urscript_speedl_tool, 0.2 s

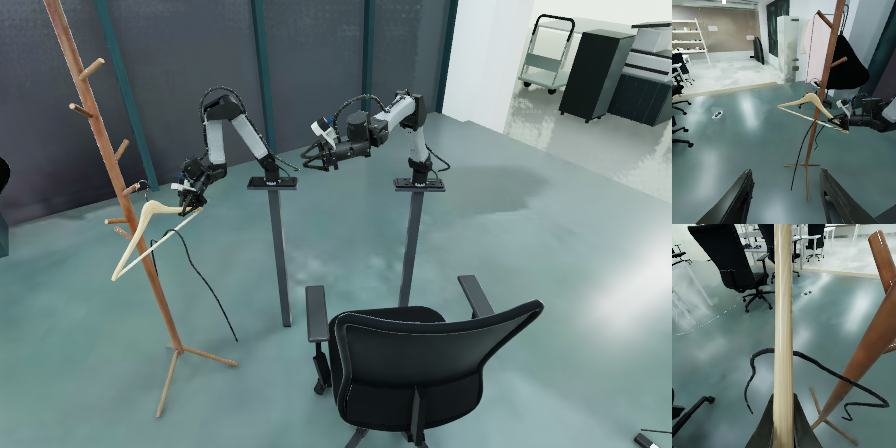R -577 866 1291, -30 35 -89, -93 12 36, 11. L -93 565 1128, -97 17 -18, -18 -1 98, 55. Camera 1779, 0 58 82, 100 0 0

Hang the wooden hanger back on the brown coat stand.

speedl(in_tool([0.000, 0.000, 0.000, -0.01, -0.01, -0.02]), a=5) # right
rq_move(255) # right
speedl(in_tool([0.000, 0.000, 0.000, 0.00, 0.00, 0.00]), a=5) # left
rq_move(103) # left
